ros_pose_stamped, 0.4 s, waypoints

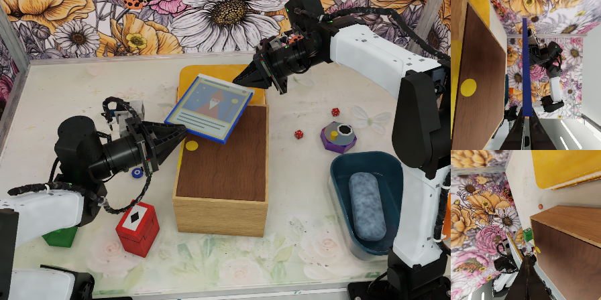R 400 -21 221, 8 85 -51, -24 -48 -84, 0. L 266 99 225, 42 -91 -1, 1 0 100, 7. Camera -240 47 813, 61 -4 -79, -6 -100 0
right_pose: {position: {x: 0.3997, y: -0.0207, z: 0.2208}, orientation: {x: -0.861, y: 0.127, z: 0.024, w: 0.492}}
right_gripper: {position: 0.0000}
left_pose: {position: {x: 0.2661, y: 0.0986, z: 0.2249}, orientation: {x: 0.693, y: 0.154, z: 0.149, w: 0.689}}
left_gripper: {position: 0.0074}

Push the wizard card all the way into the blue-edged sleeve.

right_pose: {position: {x: 0.3882, y: -0.0159, z: 0.2201}, orientation: {x: -0.860, y: 0.128, z: 0.031, w: 0.493}}
left_pose: {position: {x: 0.2650, y: 0.0980, z: 0.2249}, orientation: {x: 0.693, y: 0.152, z: 0.147, w: 0.689}}
left_gripper: {position: 0.0000}
